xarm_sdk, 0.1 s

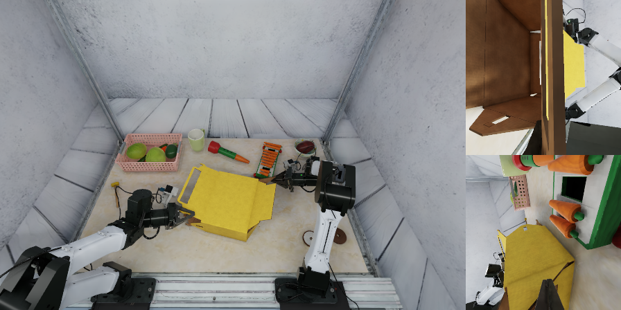R 418 -237 76, 21 93 -31, -12 -29 -95, 0. L 218 90 139, 28 -90 -33, -10 -37 92, 2. Camera -145 -56 875, 66 0 -75, 0 -100 1
right.set_servo_cartesian([417.9, -236.7, 75.8, -107.8, 3.0, -13.8])
right.set_gripper_position(0)
left.set_servo_cartesian([218.4, 90.4, 139.2, 109.8, -11.2, 13.2])
left.set_gripper_position(21)

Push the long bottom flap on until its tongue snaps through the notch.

right.set_servo_cartesian([396.5, -237.8, 90.9, -106.0, -0.2, -14.0])
left.set_servo_cartesian([220.5, 91.5, 138.2, 110.0, -11.3, 13.7])
left.set_gripper_position(0)
